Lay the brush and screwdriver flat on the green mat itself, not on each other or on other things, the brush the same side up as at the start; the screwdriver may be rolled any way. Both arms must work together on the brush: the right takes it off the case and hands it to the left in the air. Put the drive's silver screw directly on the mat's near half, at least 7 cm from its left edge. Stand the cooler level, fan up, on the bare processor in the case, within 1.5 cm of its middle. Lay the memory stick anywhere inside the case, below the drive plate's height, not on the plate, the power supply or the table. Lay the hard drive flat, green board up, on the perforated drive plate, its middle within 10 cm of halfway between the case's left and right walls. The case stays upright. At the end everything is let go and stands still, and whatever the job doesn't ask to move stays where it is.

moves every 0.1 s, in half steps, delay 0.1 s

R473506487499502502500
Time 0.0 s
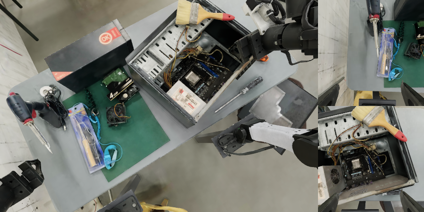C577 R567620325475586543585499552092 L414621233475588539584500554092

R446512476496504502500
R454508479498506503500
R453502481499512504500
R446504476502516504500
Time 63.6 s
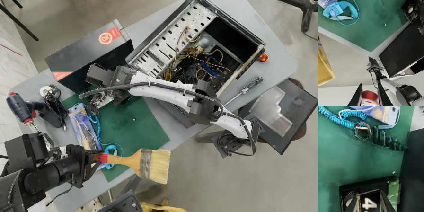C577 R452681301460591507439468572030 L460639242545586523513468594020

R475324457506502538490
R480348461505502532490
R486330452504500534490
R489366459503500528490
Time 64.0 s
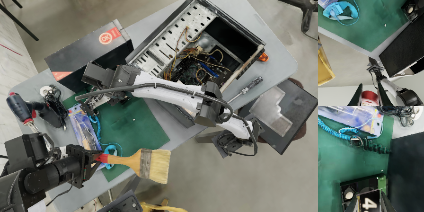C577 R450667298451587509443461572030 L460639242545586523513468594020

R516352465503500524490
R543334471501500520490
R537352474501500520490
R539366488501500520490
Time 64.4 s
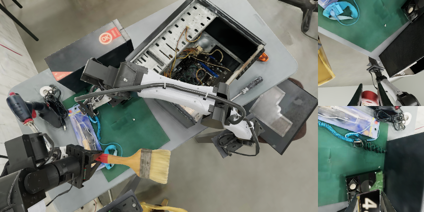C577 R456655296450586509444460572030 L460639242545586523513468594020

R550388497499500512490
R570404506496500502490
R552414505498500506490
R548412508501498510490
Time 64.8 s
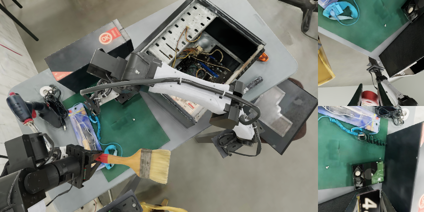C577 R465649298455589509444465575030 L460639242545586523513468594020

R559410505499496509490
R574412511497494505490
R556420506498494506490
R554436505500494507490
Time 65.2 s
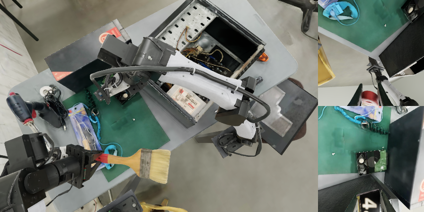C577 R477645303461592507444470577030 L460639242545586523513468594020

R557444504500492507490
R575446509498494503490
R559444505500494507490
R558456503500494507490
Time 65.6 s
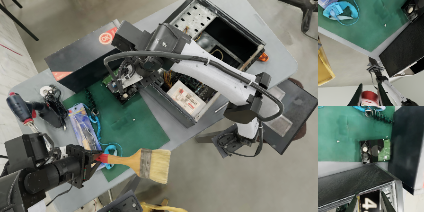C577 R487643308464593506443473578030 L460639242545586523513468594020

R565466503500492507490
R574468511502492508490
R553462506504492512490
R551464503502492511490
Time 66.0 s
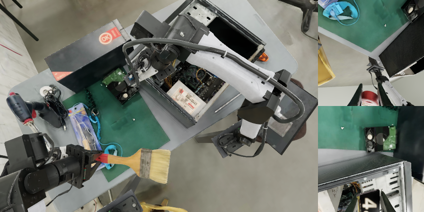C577 R499644312467594505443476579030 L460639242545586523513468594020

R555472503501492510490
R568480514502494508490
R549474509503494509490
R547474505503492509490
